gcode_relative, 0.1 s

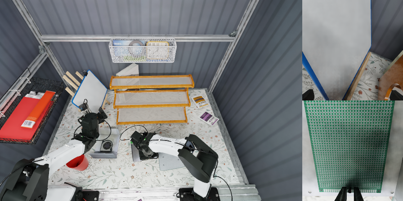R 206 -48 19, 10 2 -99, 17 -98 0, 10. L 407 269 191, 92 29 -28, 35 -91 21, 92. Camera -79 -46 880, 63 -3 -77, -3 -100 1

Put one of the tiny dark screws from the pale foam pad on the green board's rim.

T1 G91 G1 X0.0 Y0.0 Z0.0 A0.0 B0.0 C0.0 S9.6
